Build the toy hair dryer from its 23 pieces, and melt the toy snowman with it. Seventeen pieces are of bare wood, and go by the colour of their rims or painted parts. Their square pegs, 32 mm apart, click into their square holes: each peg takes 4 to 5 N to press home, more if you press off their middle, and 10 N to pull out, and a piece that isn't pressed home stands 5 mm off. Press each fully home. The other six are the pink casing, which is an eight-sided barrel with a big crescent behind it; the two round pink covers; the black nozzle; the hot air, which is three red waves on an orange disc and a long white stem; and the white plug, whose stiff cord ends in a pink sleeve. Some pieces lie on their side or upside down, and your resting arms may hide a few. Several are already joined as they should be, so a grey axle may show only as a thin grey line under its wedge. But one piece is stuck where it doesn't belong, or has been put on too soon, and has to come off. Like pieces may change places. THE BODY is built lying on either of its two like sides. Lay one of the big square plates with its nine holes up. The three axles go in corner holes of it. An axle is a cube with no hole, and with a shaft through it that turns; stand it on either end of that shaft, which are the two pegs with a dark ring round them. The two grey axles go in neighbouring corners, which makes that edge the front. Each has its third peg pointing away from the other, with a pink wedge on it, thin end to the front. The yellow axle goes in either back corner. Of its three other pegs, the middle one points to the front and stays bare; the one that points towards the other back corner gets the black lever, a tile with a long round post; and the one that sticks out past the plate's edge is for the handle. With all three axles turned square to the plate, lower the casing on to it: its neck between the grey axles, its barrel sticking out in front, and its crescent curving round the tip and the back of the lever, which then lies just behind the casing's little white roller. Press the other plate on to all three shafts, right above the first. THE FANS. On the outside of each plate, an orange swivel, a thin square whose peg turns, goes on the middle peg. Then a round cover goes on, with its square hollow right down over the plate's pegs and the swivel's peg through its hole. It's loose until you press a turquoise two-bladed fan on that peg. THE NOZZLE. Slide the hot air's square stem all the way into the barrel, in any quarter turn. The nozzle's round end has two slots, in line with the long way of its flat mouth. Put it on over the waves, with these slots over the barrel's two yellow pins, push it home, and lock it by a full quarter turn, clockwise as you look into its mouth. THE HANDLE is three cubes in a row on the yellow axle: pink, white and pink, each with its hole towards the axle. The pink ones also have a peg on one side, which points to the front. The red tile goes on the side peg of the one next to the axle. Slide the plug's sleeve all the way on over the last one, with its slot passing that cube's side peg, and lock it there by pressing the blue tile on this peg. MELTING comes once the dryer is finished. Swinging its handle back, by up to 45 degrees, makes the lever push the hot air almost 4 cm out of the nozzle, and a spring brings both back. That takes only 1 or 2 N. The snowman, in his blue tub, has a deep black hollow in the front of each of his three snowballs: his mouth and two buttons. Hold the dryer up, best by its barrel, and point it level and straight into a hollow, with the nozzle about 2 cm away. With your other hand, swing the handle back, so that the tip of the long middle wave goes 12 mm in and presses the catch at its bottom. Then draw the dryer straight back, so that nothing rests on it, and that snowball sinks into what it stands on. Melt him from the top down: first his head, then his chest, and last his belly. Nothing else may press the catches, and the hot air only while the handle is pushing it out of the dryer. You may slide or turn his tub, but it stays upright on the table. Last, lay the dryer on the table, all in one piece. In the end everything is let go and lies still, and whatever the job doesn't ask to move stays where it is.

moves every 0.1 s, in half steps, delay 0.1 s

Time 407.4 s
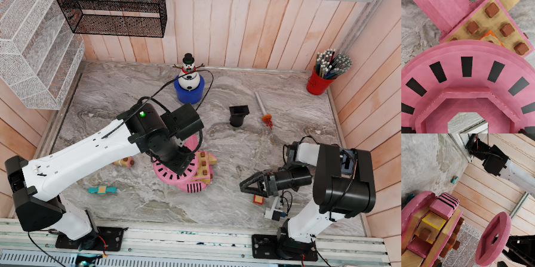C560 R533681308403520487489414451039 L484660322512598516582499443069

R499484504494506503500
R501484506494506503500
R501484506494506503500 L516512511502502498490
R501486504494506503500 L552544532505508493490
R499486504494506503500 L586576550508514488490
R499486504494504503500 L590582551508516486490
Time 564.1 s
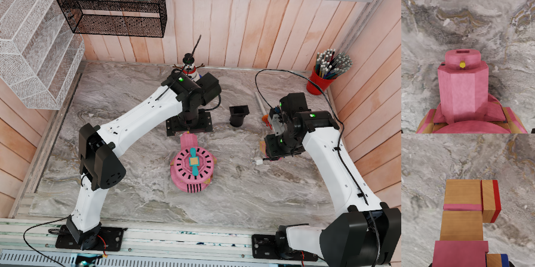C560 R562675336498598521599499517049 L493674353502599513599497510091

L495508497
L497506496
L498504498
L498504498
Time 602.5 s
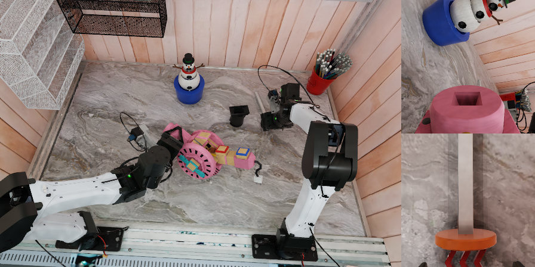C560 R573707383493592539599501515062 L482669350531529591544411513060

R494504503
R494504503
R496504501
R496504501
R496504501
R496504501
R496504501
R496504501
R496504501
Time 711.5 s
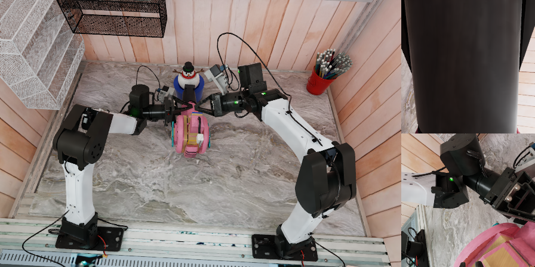C560 R499654364409540514539566564007 L494686383597517515516401503060

L507502493
L507502493
L507502493
L507500493
L507500493
L505500495
L503500495
L503500495
L505500495
L505500495
L505500495
L503500495
L503498495
L503498495
L503498495
L503498495
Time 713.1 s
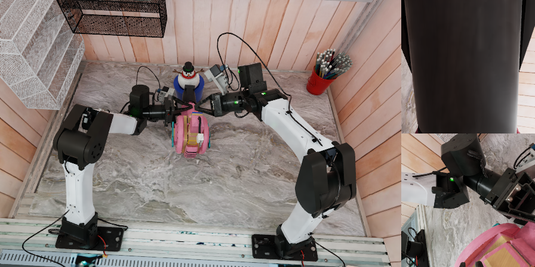C560 R499654364409540514539566564007 L494686383597517515517401504060

R499498496498498498500 L503498495
R499496494494496499500 L503498495
R501490473494496499500 L503498495
R506488450494498499500 L504496497
R506492428493498497500 L502496498
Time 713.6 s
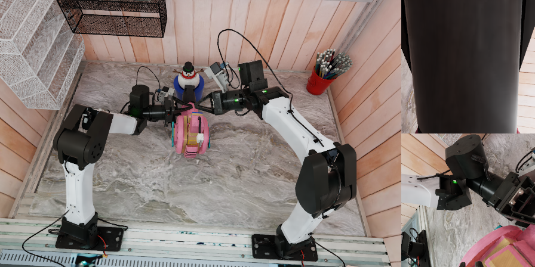C560 R499651364409539514538566564007 L494687383597517515517402504060

R508494415493498497500 L502496498
R502506418491498497500 L502494498
R501522423487500496500 L502494500
R499536435487502496500 L500494500
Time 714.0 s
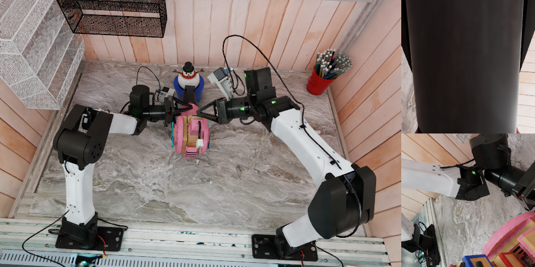C560 R500645352409538514537565567007 L494687383597517514517402504060

R499540445487502496500 L500494500
R499540460489502496500 L502494500
R497540468489502496500 L502494500
R498540476489502494500 L502494500
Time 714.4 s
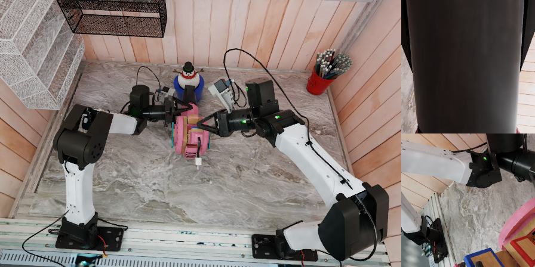C560 R500646343408538513536566566007 L494687383597517514517402503060

R498540476491502493500 L500494500
R497538484491502493500 L500494500
R498536488491502493500 L500494500
R499534494489502496500 L502494500
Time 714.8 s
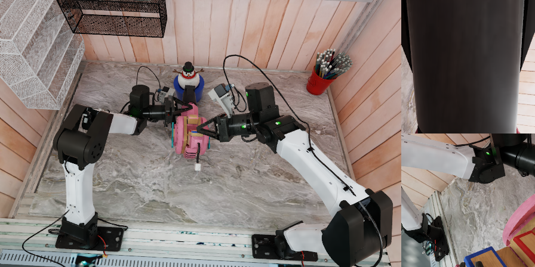C560 R500647341408538513537566566007 L494687383597517514517402503060

R499534494489502496500 L502496500
R499534494489502496500 L502496500
R499534494489502494500 L500496502
R499534494489502494500 L500494502
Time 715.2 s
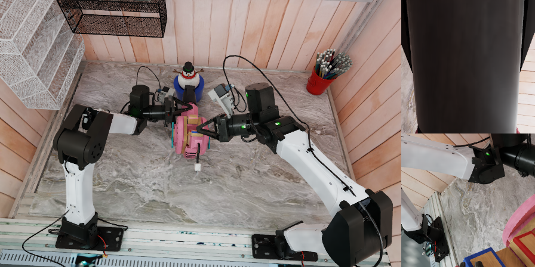C560 R500647341408538513537566566007 L494687383597517514517402503060

R499534494489500494500 L500496500
R499534494491500493500 L502496500
R499534494491500493500 L502494500
R499534494491500493500 L502496500
R499534494489500494500 L500496500
R499534494489500494500 L500496502
R499532494491500493500 L500496500
R501534494491500493500 L502496500
R501532494491502495500 L501498494
R501530494491504495500 L500500488500500500490
R501526504491504495500 L499500480
R501520518491504495500 L499500470
R501518540491502495500 L499496462
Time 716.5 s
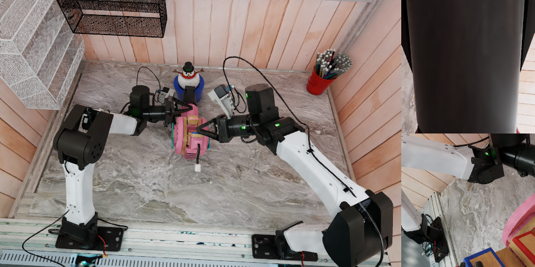C560 R500648340408538514537566566007 L494688382597518514517402504060

R500514561493502495500 L501486459
R498520569495500497500 L500472465508498497490
R500528569 L499462472511496496490
R499532551 L499458480513496496490
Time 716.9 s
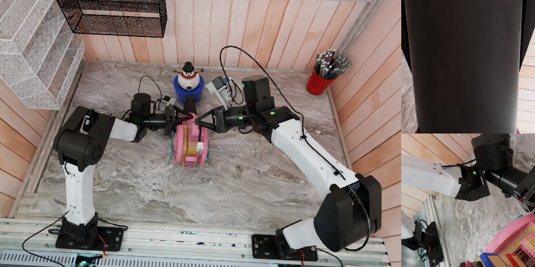C560 R499649349409540515539566564007 L494692375597520511519402508060

R498530537 L498462486511496496490
R499518518 L499466492511496496490
R500508510 L497470496510494498490
R501504508 L495472497510494498490
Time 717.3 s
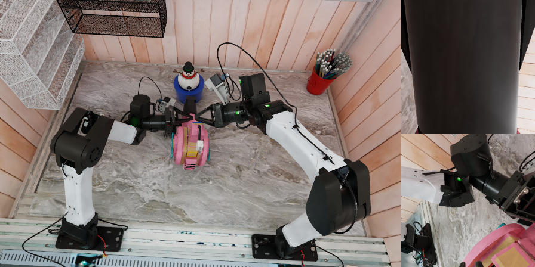C560 R499652354410541514540567563007 L494690373598519511518402507060

R501504508 L496472499510496498490
R501504508 L498472498510496498490
R501506508 L498472498510496498490
R501506508 L498472498510496498490
R501508508 L498472498510496498490
R501508508 L498472498510496498490
R501506508 L498472498510496498490
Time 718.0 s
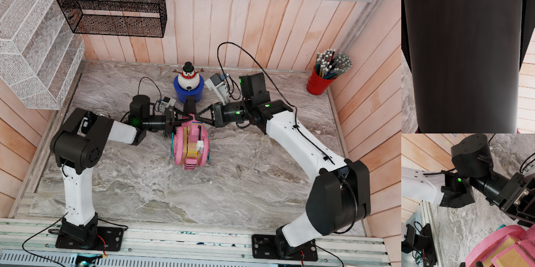C560 R499652354410541514539566563007 L494690373598519512518402507060

R501508508 L498476500510496498490
R501508508 L498484500508498499490
R501508508 L498496502
R501508508
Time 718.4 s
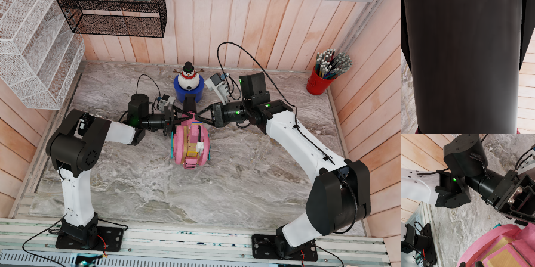C560 R499652354410540514539566564007 L494686373598517513517401504060

R501508508
R501508508
R501508508 L498504502
R501508506
R501506504
hold
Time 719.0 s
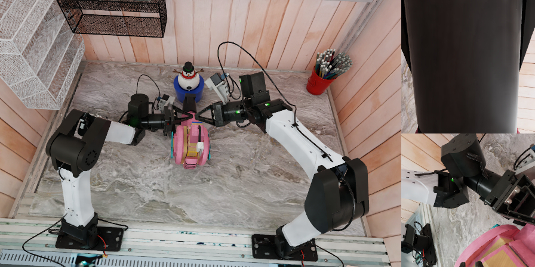C560 R499653355409540513539567563007 L494686373598517513517401503060

hold
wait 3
R532508521503506504500
R562512544507512507500
R588518562510516508500
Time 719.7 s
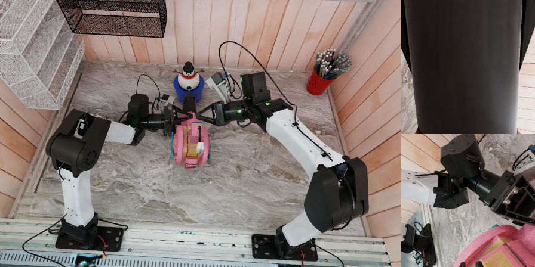C560 R503652358409538516539567563007 L494686373598517514517401503060

R592528563510516510500
R562548564510512510500
R536562569512510510500
R517572576514510512500
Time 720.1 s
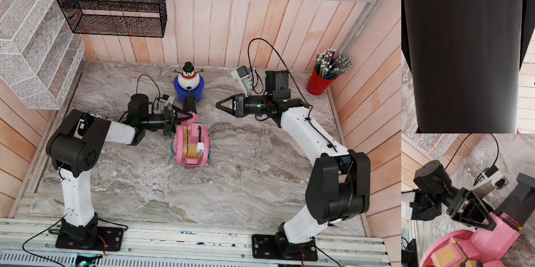C560 R516657369410534527543566562007 L494686373598517514517401503060

R514572581514514512500
R517566584517516513500 L499502518
R524558591518518513500 L500502536500498500490
R524554593518520513500 L501502555502498502490
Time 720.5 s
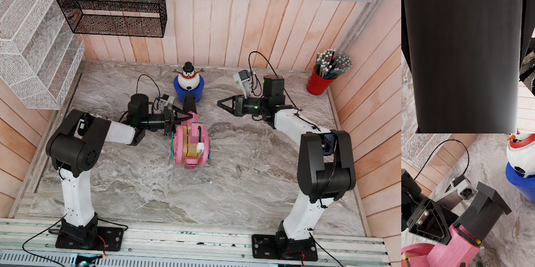C560 R519670382410528534544565562007 L494686373598517514517401502060

R524554593518520513500 L501506567
R516526566516514509500 L496514549
R509496543515512505500 L493518530494500503490
R504472522513508504500 L494520511492500503490
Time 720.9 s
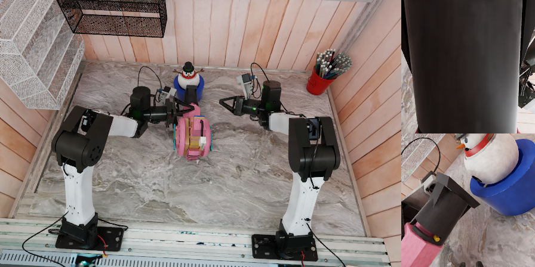C560 R522682392411523540544566561007 L495685381597516515517401498060

R501470516511506502500 L497516507492502501490
R500478512506506501500 L497512507494502501490
R502484510504506501500 L497512507494502501490
R501488508504506501500 L497512507494502501490
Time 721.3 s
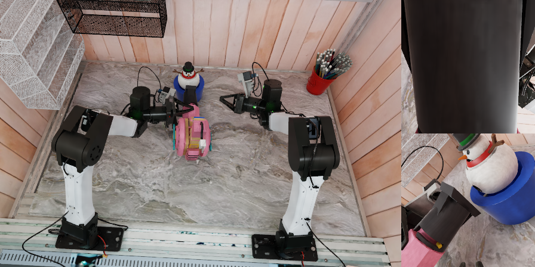C560 R522680394411520542544564563007 L495685381597517515517401499060

R501488506504506499500 L497512509494502501490
R501490506 L497512507494502501490
R501492506 L497512507494502501490
R501492506 L497512509494502501490
